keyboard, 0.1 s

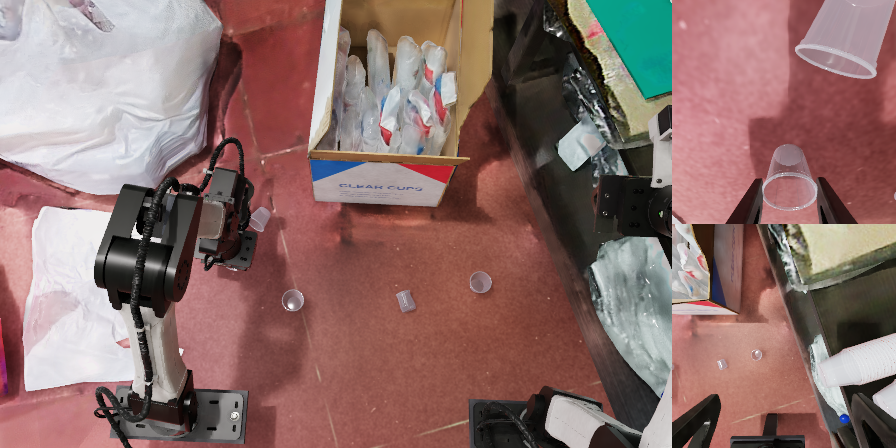R 375 752 265, 3 89 45, 100 -2 -5, 94. L -194 1167 296, 0 100 1, 98 0 -19, 37. Camera 1211, 0 96 30, 100 0 0

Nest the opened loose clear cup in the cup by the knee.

L> r11 w1 x3
